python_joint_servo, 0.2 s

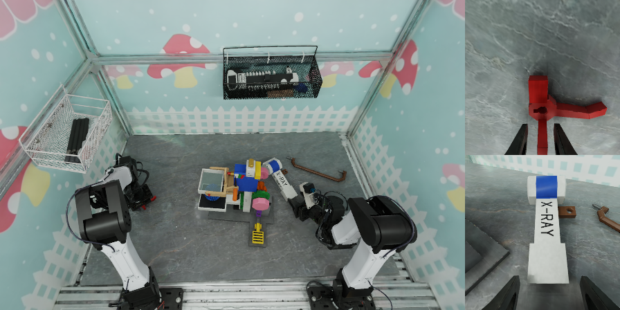R joints 3 103 15 65 -24 -10, 349 -218 47, 81 45 -37, 48 -88 0, 64. L joints 16 109 71 -50 -1 -17, 326 404 22, 2 2 -100, 56 -83 -1, 30. Camera -121 48 892, 63 -1 -77, -1 -100 0
right.servo_j([0.045, 1.797, 0.253, 1.131, -0.424, -0.178])
right.gripper.move(0.064)
left.servo_j([0.284, 1.898, 1.235, -0.875, -0.015, -0.296])
left.gripper.move(0.030)

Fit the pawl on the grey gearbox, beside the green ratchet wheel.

left.servo_j([0.284, 1.898, 1.235, -0.874, -0.015, -0.296])
left.gripper.move(0.026)
